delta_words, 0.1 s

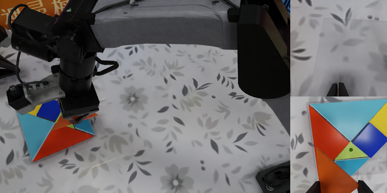R -147 531 310, -25 97 -4, -37 -6 93, 49. L -324 592 461, 65 67 36, 50 -1 -87, 4. Camera 608, 0 84 54, 100 -1 0

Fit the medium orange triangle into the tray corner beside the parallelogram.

R left 14 up 6 away 32 cw 16 tipleft 2 close 4 L left 1 down 4 near 2 tipnear 1 tipleft 1 open 1
